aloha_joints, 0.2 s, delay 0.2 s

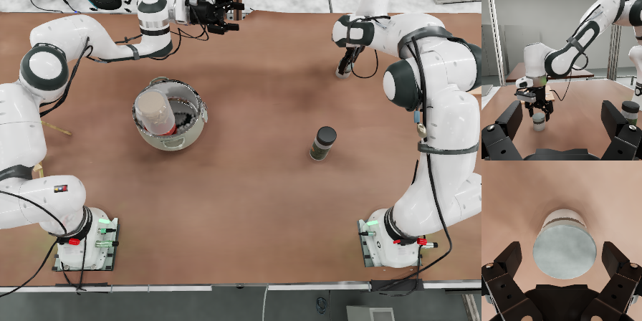R joints 21 39 -17 -97 14 132 -56, 667 -446 50, -2 -1 -100, 81 -59 -1, 88. L joints 11 67 -61 -73 -50 125 115, 641 -8 334, -19 -98 6, -98 19 -1, 88. Camera -223 -5 1148, 39 0 -92, 0 -100 0
[0.200, 1.171, -1.072, -1.274, -0.865, 2.178, 1.999, 1.00, 0.365, 0.676, -0.290, -1.691, 0.244, 2.312, -0.969, 1.00]

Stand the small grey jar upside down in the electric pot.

[0.200, 1.171, -1.072, -1.274, -0.865, 2.178, 1.999, 1.00, 0.350, 0.668, -0.271, -1.708, 0.244, 2.348, -0.972, 1.00]
